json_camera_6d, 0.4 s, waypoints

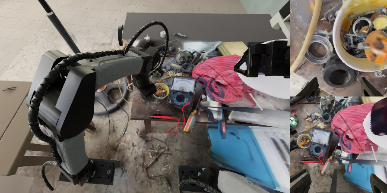R 287 -72 302, 5 -4 100, 100 3 -5, 93. L 2 -23 602, 10 39 92, 63 69 -36, 67. Camera 564, -2 -46 -89
{"right": {"position": [0.287, -0.072, 0.302], "rotation": [0.026, -0.999, -0.039, 0.998, 0.028, -0.049], "gripper": 0.093}, "left": {"position": [0.002, -0.023, 0.602], "rotation": [0.769, -0.614, 0.175, 0.631, 0.686, -0.362], "gripper": 0.067}}

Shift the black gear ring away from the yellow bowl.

{"right": {"position": [0.287, -0.072, 0.302], "rotation": [0.026, -0.999, -0.039, 0.998, 0.028, -0.048], "gripper": 0.093}, "left": {"position": [0.003, -0.017, 0.613], "rotation": [0.769, -0.608, 0.197, 0.634, 0.683, -0.364], "gripper": 0.068}}
